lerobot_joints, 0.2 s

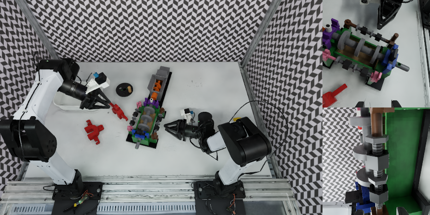R joints 17 97 17 59 -55 72, 257 -80 82, 27 94 -21, -7 -20 -98, 29. L joints -1 99 96 -93 51 79, 289 168 242, -9 -78 -61, -96 -9 26, 24. Camera -119 -39 880, 52 -1 -85, -1 -100 1
{"right_j1.pos": 17.4, "right_j2.pos": 96.5, "right_j3.pos": 17.0, "right_j4.pos": 58.7, "right_j5.pos": -54.8, "right_j6.pos": 72.2, "right_grip.pos": 27, "left_j1.pos": -1.3, "left_j2.pos": 99.3, "left_j3.pos": 96.1, "left_j4.pos": -92.9, "left_j5.pos": 51.2, "left_j6.pos": 79.0, "left_grip.pos": 23}

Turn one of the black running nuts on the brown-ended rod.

{"right_j1.pos": 19.6, "right_j2.pos": 100.4, "right_j3.pos": 16.0, "right_j4.pos": 67.3, "right_j5.pos": -53.7, "right_j6.pos": 75.1, "right_grip.pos": 28, "left_j1.pos": -1.3, "left_j2.pos": 99.4, "left_j3.pos": 96.2, "left_j4.pos": -95.9, "left_j5.pos": 51.1, "left_j6.pos": 79.0, "left_grip.pos": 24}
